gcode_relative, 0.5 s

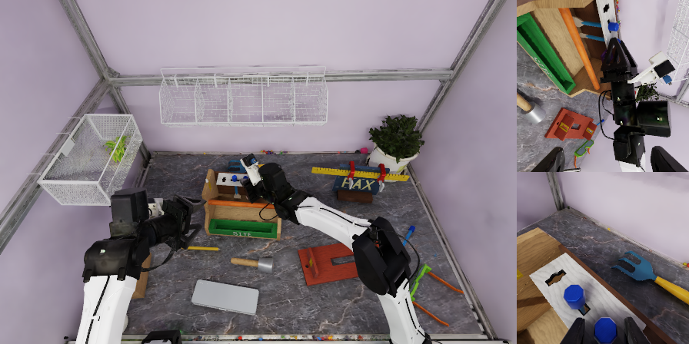R 490 114 166, 70 58 -42, 64 -77 0, 30. L 276 221 295, 63 -54 -55, 51 -23 83, 65. Camera -60 60 872, 64 1 -77, 0 -100 -2

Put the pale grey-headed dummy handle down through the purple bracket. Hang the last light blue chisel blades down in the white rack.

T1 G91 G1 X-33.6 Y-78.6 Z67.6 A-0.3 B7.7 C-9.7 S30.2
T2 G91 G1 X-4.5 Y-38.0 Z-42.9 A17.9 B0.9 C-33.5 S65.9
